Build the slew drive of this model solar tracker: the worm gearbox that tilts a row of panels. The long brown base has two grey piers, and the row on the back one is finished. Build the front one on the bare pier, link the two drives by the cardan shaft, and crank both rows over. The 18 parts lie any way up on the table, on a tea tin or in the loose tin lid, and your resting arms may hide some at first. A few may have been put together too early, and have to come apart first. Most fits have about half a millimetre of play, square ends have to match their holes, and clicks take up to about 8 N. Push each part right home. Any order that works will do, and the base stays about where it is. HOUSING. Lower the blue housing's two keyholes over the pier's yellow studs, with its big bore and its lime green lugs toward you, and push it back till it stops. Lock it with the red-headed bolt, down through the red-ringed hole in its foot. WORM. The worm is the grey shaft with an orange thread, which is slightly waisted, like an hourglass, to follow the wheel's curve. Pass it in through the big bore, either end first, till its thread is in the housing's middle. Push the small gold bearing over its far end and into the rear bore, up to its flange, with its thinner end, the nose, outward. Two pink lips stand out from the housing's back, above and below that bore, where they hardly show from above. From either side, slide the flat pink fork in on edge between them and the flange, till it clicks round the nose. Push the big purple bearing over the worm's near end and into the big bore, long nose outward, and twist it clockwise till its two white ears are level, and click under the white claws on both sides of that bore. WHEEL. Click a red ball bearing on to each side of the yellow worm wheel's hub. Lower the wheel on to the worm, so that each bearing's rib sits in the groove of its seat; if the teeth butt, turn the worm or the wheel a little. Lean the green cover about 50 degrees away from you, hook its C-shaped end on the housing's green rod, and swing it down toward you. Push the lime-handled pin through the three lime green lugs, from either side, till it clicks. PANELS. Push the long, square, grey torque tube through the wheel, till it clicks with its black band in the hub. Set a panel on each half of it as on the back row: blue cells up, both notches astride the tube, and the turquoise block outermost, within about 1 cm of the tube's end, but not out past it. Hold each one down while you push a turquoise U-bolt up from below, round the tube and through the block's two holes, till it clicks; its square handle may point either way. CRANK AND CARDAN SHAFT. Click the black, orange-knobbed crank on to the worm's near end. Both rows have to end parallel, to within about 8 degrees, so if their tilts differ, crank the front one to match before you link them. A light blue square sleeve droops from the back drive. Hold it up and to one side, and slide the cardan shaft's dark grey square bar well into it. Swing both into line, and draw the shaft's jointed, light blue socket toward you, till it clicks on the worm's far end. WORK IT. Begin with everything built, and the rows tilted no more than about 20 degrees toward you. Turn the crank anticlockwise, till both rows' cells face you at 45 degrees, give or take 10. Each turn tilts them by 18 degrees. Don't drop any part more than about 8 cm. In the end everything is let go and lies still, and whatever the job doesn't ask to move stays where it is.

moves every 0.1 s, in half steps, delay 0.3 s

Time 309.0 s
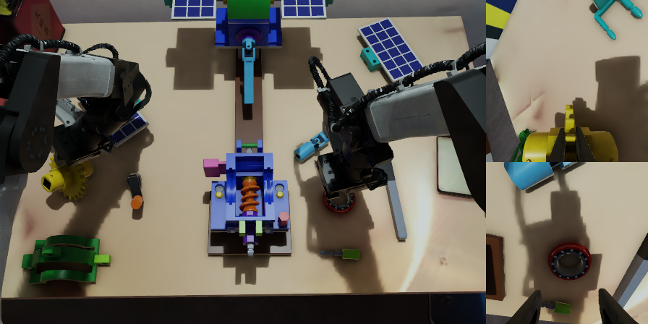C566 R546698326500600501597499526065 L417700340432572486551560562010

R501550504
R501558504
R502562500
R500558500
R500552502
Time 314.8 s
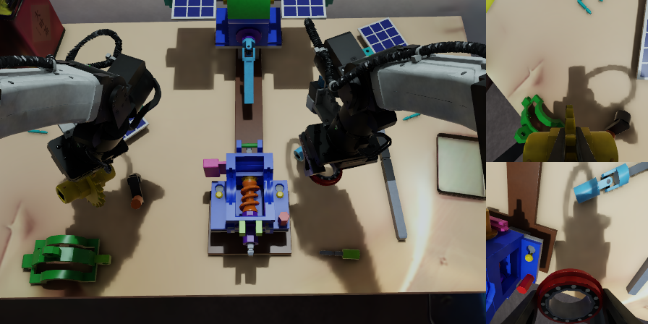C566 R534680328481598493594521527061 L435679329452587508569532565010

R420400480481500537490 L574458509545506463491
R417400477481500537490 L578454507548506462491
R414402474479498538490 L580454508549506458491
R422410474479498536490 L574456507544506461491
R422412474477498538490 L579450506545508457491
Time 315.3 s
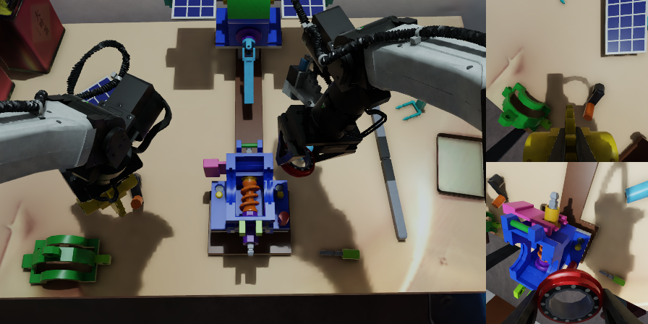C566 R521668326462591484588541524061 L445675323466591525577511563010

R421416470473498539490 L585446505547508453491
R430430472474498533490 L575452505543506456491
R425442469471498537490 L580446502542508452491
R422452464466496540490 L584444501543508448491
R420474463464496539490 L581442496541508448491
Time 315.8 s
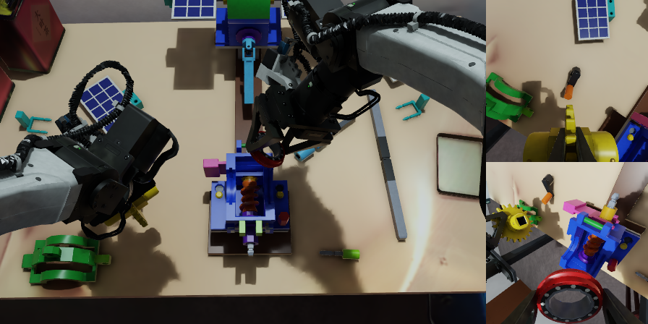C566 R508655324445580476577560522061 L455670316483590540581490558010

R423490468469496538490 L578442501538508449491
R430498474474496535490 L568444509535504453491
R448494486483498529490 L556452517530502460491
R456494484487498522490 L546456523526500467491
R463498483490500516490 L539460527523500470491
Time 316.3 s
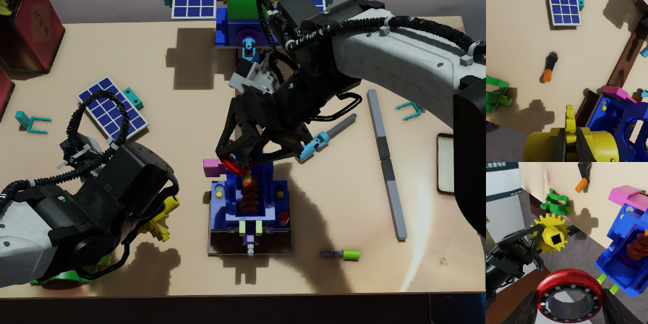C566 R497653319432563463564576512061 L463666310501586552581469550010

R461502481491498514490 L537460527522500474491
R466504480491498512490 L535462524520500474491
R467502484491498510490 L534462524520500476491
R471502485491498510490 L534464524519500478491
R471502485491498510490 L530470521517502481491
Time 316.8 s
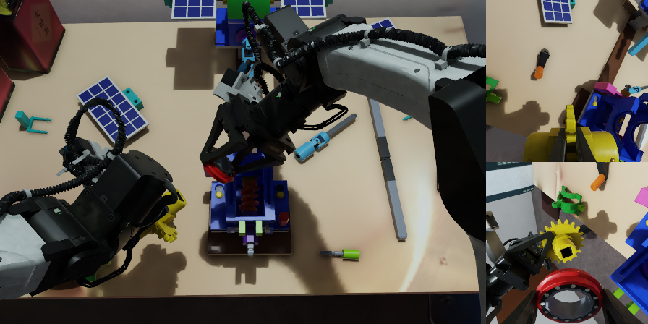C566 R492655317428556459558581508061 L466665310505584555579463549010

R473504484491498510490 L524478520514502485491
R477500485492500508490 L517484516510500490491
R480496487492500508490 L511488513508500494491
R484492490492498506490 L508492510505500495491
R483488492494498507490 L503494505
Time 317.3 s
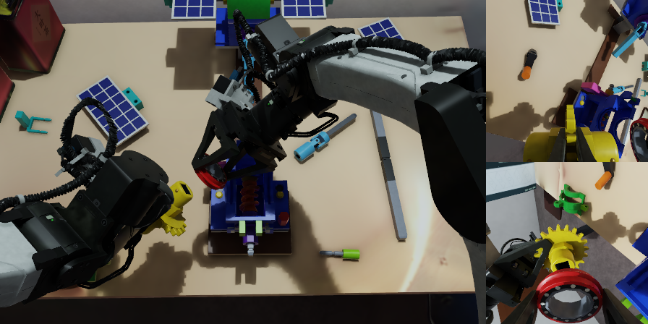C566 R489657315426554459556583507061 L469662311512579560576454546010

R483488492494498507490
R483488492494498507490
R485490493494498507490
R490492498
R493494503
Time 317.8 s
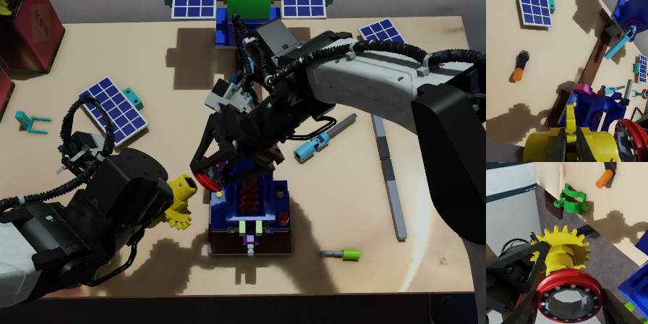C566 R488657314426552458555583506061 L470660313514577562575451544010

R497492505
R497494505
R499496504
hold
hold
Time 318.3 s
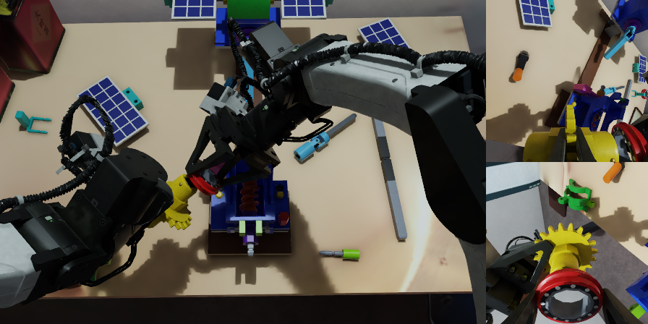C566 R487656313425549456553585504061 L470660313514577562575450544010

hold
R500498502498502498490
R500498502493506494490
R499498504490508491490
R500500502488510491490
R500500502486510489490
R502502500484510488490
R500502500484510488490
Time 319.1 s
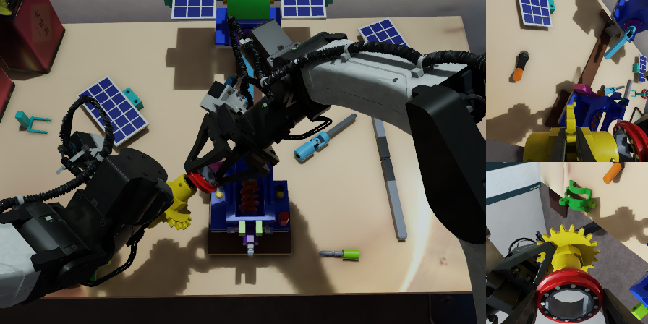C566 R486656314425549456555584500061 L470660313514577562575450544010

R500504500484510488490
R498508498484510488490
R495510495482510488490
R492514492482510488490
R490516491483510486490
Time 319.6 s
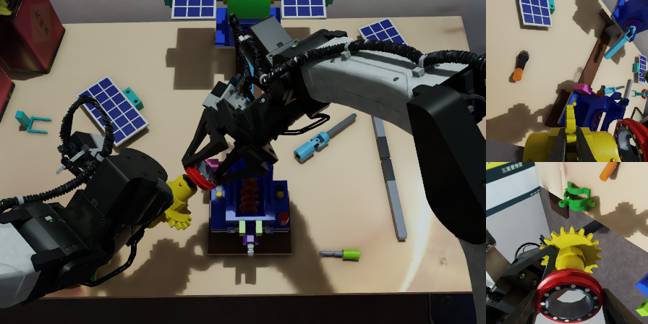C566 R486655315424549457558581491061 L470660313514577562575450544010

R490514491488506489490
R493514494494504492490
R497514497497502495490
R498512498
R498512498
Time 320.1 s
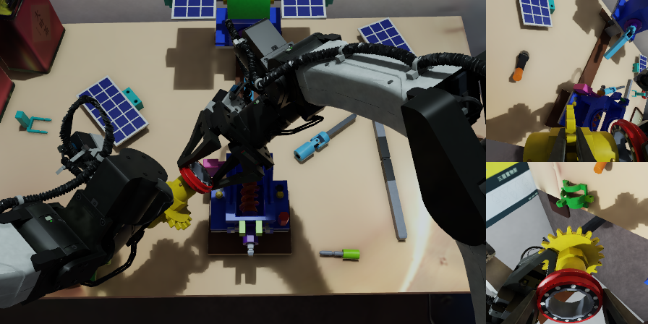C566 R484656313425549456562576480061 L470660313514577562575451544010

R501514496
R501514494
R499514494
R499514494
R501512494
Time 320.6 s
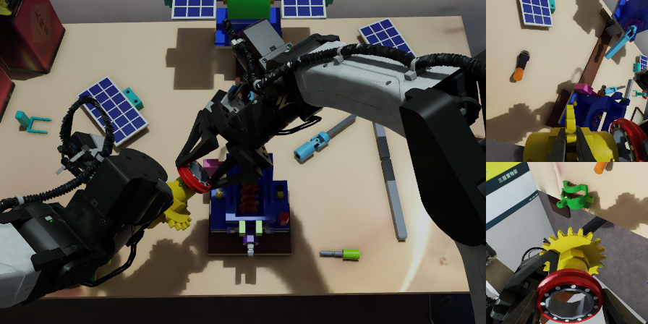C566 R484656314425549456561576479061 L470660313514577562575451544010

R503512497
R505510497
R505510497
R505510497
R503510497
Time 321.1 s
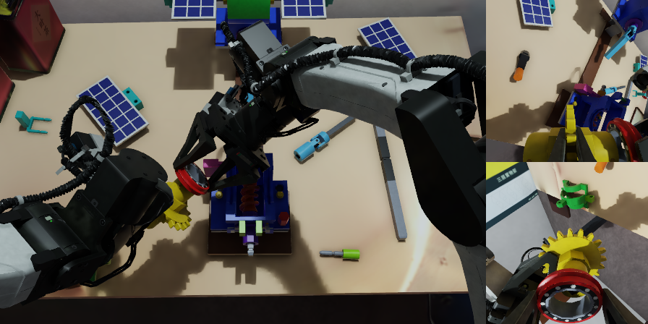C566 R483656313425549456562576479061 L470660313514577562575451544010

R501508496
R498508498
R497506497
R497506497
R497506497
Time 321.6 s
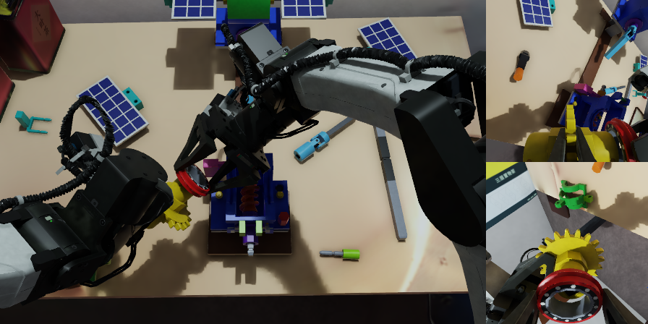C566 R483657313425549456562575479061 L470660313514577562575451544010

R498504500
hold
hold
hold
R497504497 L503498503
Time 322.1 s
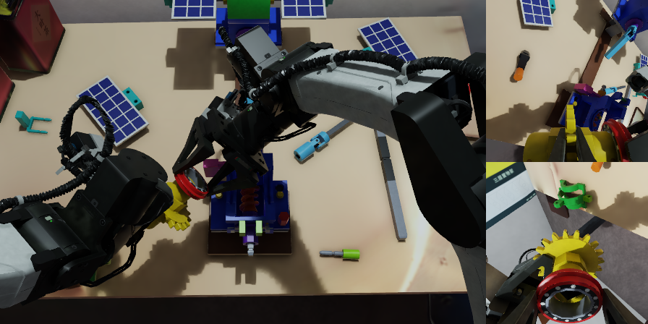C566 R482658312425550456563575479061 L470660313514577562575451544010

R491508494 L507494506501500496491
R486512489 L507494506
R482512488 L507494506
R477516485498498500490 L518484512506500493491
R474518480 L529472519509502486491
R476518478498496500490 L537460527515502481491
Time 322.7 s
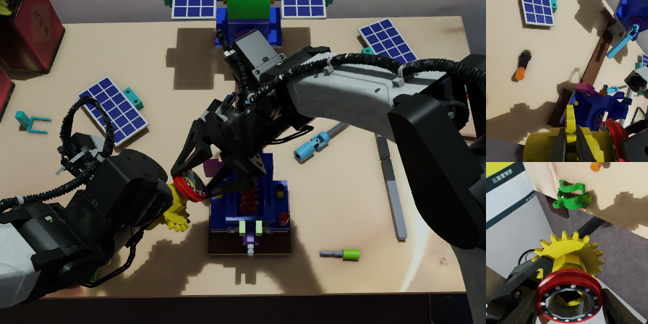C566 R482659311425550456563575478061 L469661312514578561575452545010

R484514480 L543448534518500475491
R493508486 L542448534517500477491
R492508488 L543448534517500477491
R494506488 L543446536519500478491
R494506488 L543446536519500478491
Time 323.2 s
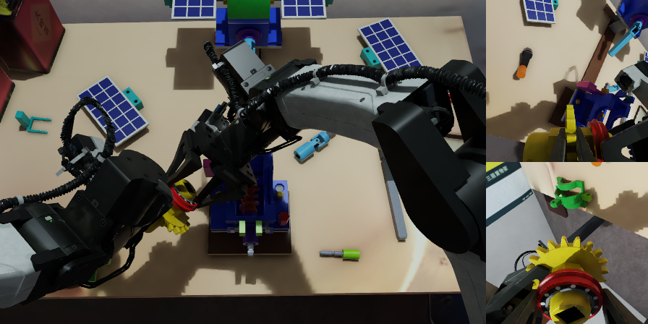C566 R478662309426550455563574478061 L470661311514579560576453545010

R494506488 L543446536519500478491
R495502493 L536456531517500481491
R498500498 L529464527514500485491
R500498502 L523470524513498489491
R499496504502500500490 L520476521510498490491
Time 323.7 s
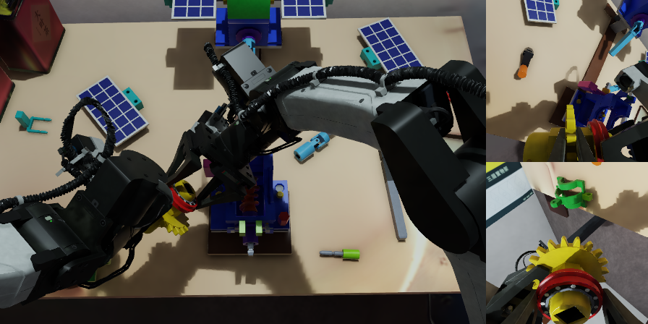C566 R478662309426549455563574478061 L469662311514579559576453545010

R499496504 L520476521510498490491
R501496506 L516480520510498492491
R503494507 L511484517508498494491
R502492509 L507488514507498495491
R504492511 L504492511507498497491
R503490513504502501490 L504494511
R503490513 L504492511
R503490513 L504492511
R504490511 L504492511504498499491
R504490511 L504494511
R504490511 L504492511504498499491
R504490511 L504492511
R504492511 L504492511
R502492509 L504494511
R501492506 L504494511
R501492506 L504494511
R501492506 L504494509
R501492506 L504494509
R499494504 L503494507
R500494502 L503496505
R498496500 L504498501
hold
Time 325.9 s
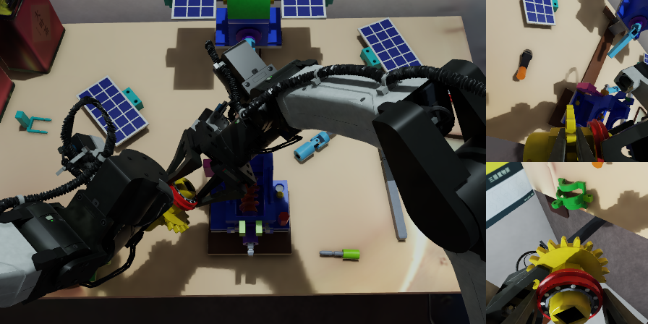C566 R478661309425549456563575478061 L470661312513578561576452545010

hold
hold
hold
R500500500500500500522
R502500498500500500522
R502500498500500500519
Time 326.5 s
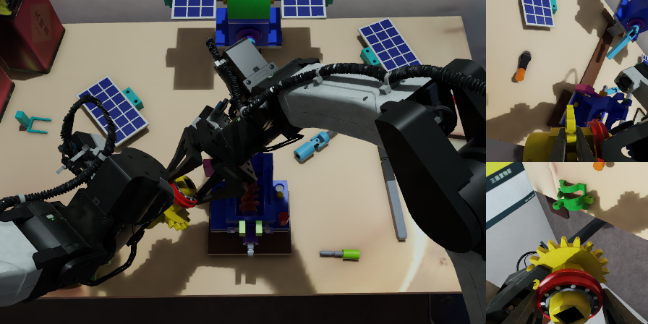C566 R478661310425550456562575478061 L470661313513578561575452545010

R499496496 L487516485493500505491
R510490500 L485518484492500506491
R521484507 L487518485492500506491
R535472516 L487518485492500506491
R548462523 L485518484494500507491
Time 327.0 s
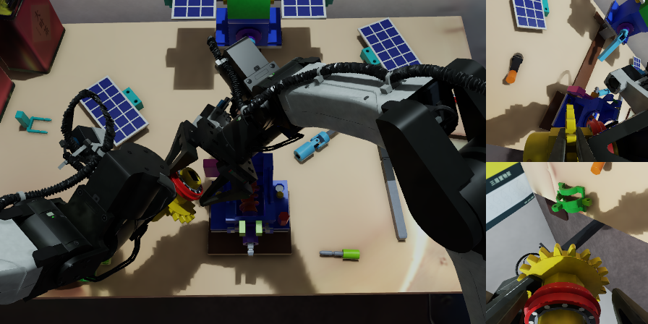C566 R479661311425551457563575479081 L472658315516575564574448543010

R563454539500500502500 L487518485494500507491
R572452543502500502500 L487518487494500507491
R559460528 L487518487495500505491
R560476526504500499500 L487516487495500505491
R561492528509500496500 L488514489495500505491
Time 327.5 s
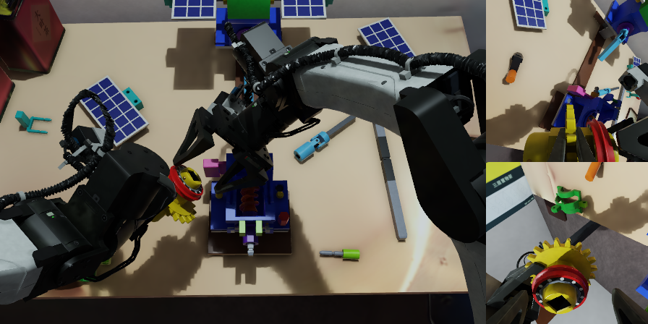C566 R486658316426552458564575480081 L472658315516576564574448543010

R567498540514500493500 L494506492
R575502550518502492500
R576508552520500492500
R578518546519500490500
R553512528512498492500
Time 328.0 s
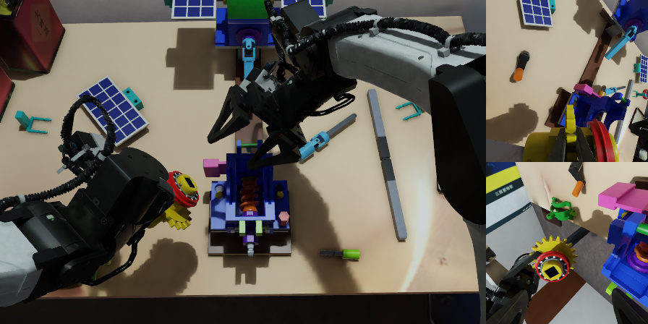C566 R498657325427558464566574485081 L470661313514578562575451545010

R553516526512498492500
R559520528512496491500
R574526535513498487500
R559522528509500490500
R562526524507498489500
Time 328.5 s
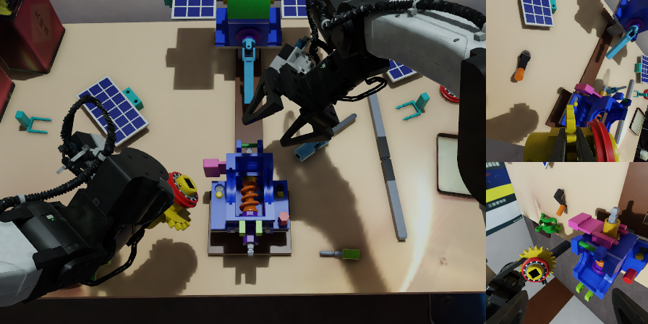C566 R510660334431567473570571495081 L470661313514578561575451545010

R565532523507496487500
R578536528509496486500
R561536520504498491500
R564542517503498488500
R565544519503496488500
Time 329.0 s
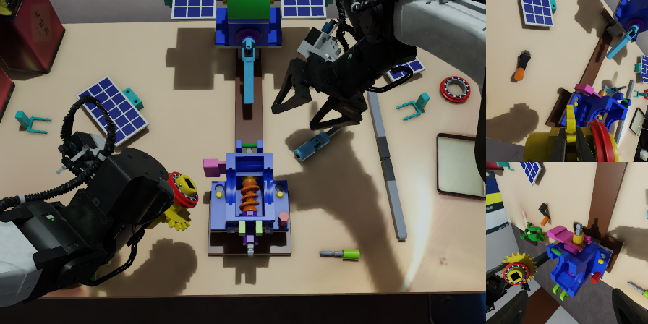C566 R522661341436575481576565504081 L470661313514578561575451545010

R577550524505496487500
R562546518500498490500
R564548515501498488500
R563548518503496488500
R576550525507496487500
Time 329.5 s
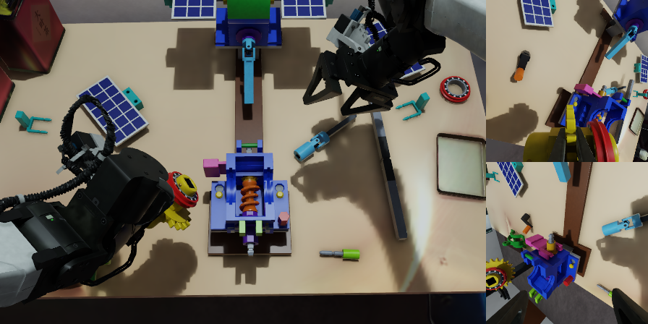C566 R535665348443581489580558511081 L470660313514578561575451545010

R561546520504498491500
R563548520504498491500
R564550527509496490500
R574554537511496488500
R559548530508498492500
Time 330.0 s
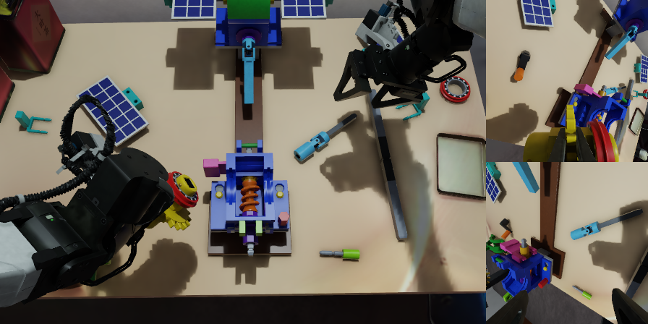C566 R548668353450586494585550516081 L470660313514578562575451545010

R562548533510498490500
R564550533510496490500
R575554540513496489500
R561550530510498492500
R563550531510498490500
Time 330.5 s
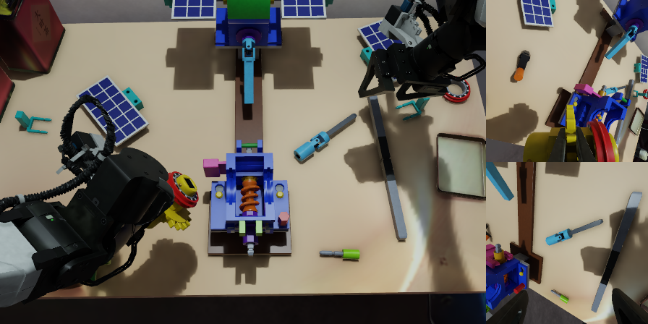C566 R560672358457590501588542521081 L470660313514578561575451545010

R564550533512496491500
R573556541515496489500
R559552530510498492500
R562550533510498490500
R566550535513498489500
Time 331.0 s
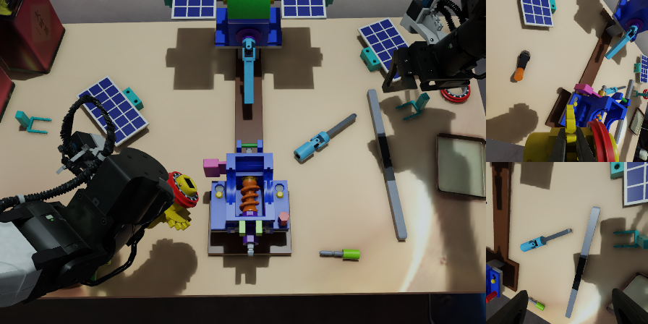C566 R572676364463593509591533527081 L470660313514578561575451545010

R576554544515498487500
R563550531510500490500
R567552530510500490500
R569552532513498489500
R579556539516498485500
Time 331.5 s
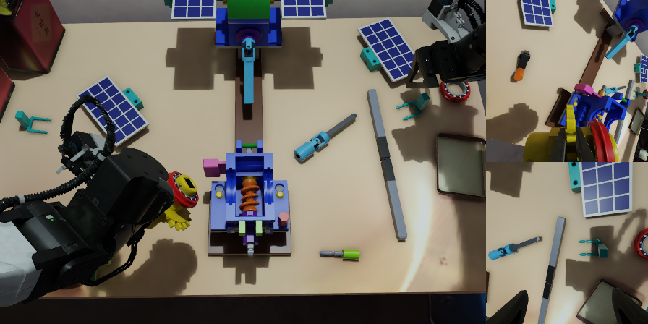C566 R585680371471594517593523530081 L470660313514578561575451545010

R563552529510500490500
R566554527511500488500
R561554528511500488500
R561556528511500488500
R556556525509500490500
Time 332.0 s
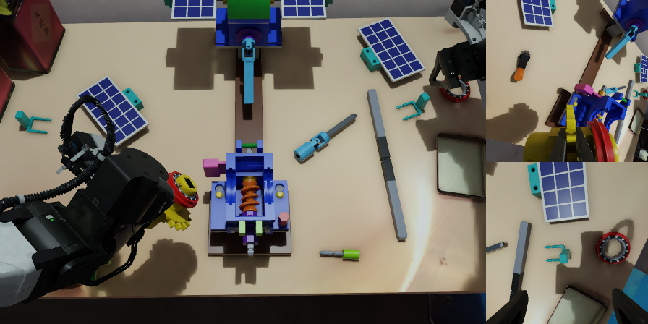C566 R597685376479595524594513532081 L470660313514578561575451545010

R547556521508500494500
R537554519505500495500
R527552514505500497500
R524550514
R522548511502502498500
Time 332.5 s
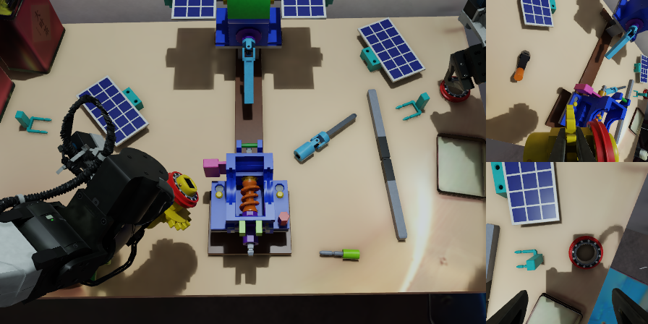C566 R606689380485594530594504533081 L470660313514578561575451545010

R522548511
R521548507502504498500
R521550507
R518546504
R514544501
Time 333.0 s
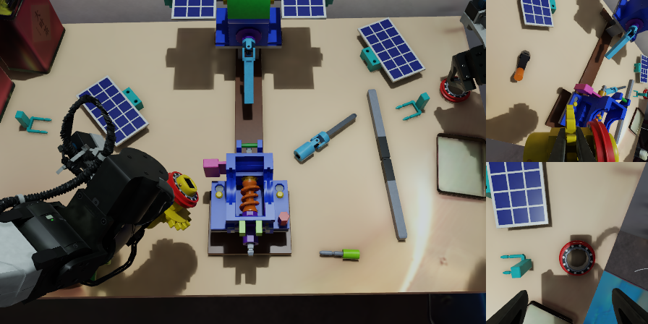C566 R609692382487594532594501534081 L470660313514578561575451545010

R512540501
R510536502
R510536502
R509532498
R505520497
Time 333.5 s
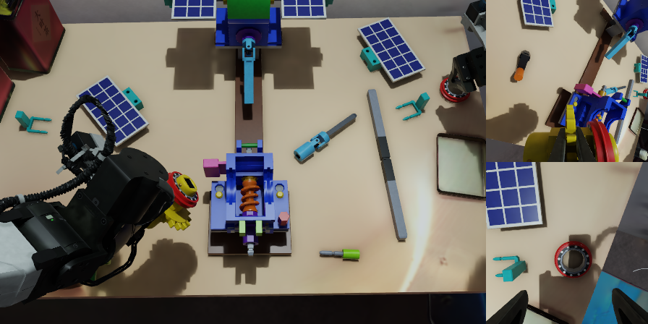C566 R610694383488594532594500533081 L470660313514578561575451545010

R502504502
R499496504
R497496503
R498498502
hold
